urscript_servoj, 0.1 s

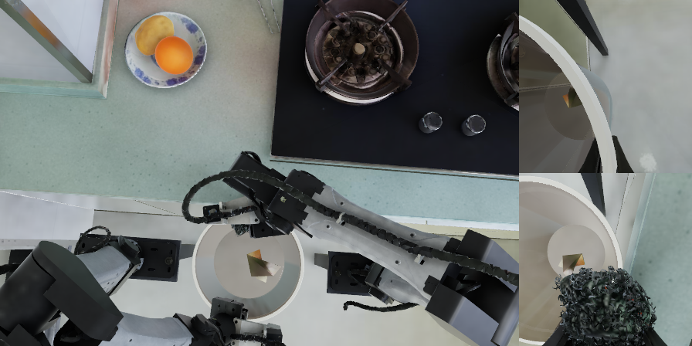R joints 62 86 49 -41 -12 -39, 103 3 47, -9 28 -96, 98 20 -3, 53. L joints -124 93 31 -12 -19 -27, -103 14 -37, 13 -38 -92, -99 5 -16, 12. Camera 49 -9 816, 18 1 -98, 7 -100 0
servoj([1.0734, 1.4943, 0.8493, -0.7204, -0.2075, -0.6776]) # right
rq_move(111) # right
servoj([-2.1711, 1.6290, 0.5338, -0.2157, -0.3268, -0.4766]) # left
rq_move(223) # left

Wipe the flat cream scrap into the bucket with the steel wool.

servoj([0.9472, 1.3414, 0.8639, -0.8766, -0.1973, -0.7242]) # right
rq_move(122) # right
rq_move(255) # left
